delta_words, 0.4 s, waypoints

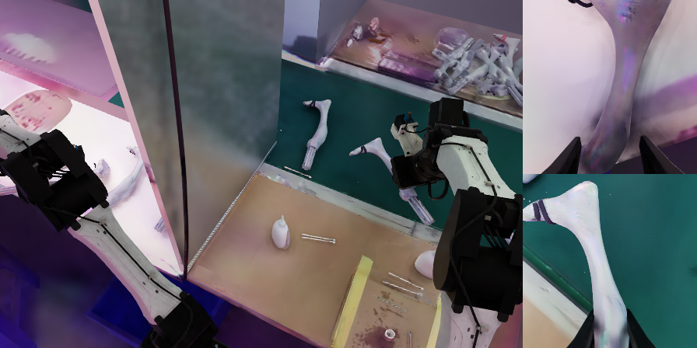R 305 733 594, -10 89 45, 97 -1 23, 27. L -480 782 603, 4 96 28, 44 23 -87, 57. Camera 809, 0 77 64, 100 0 0

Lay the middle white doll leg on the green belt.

R right 62 down 34 away 45 ccw 3 close 27 L right 3 down 2 away 3 tipaway 0 open 1
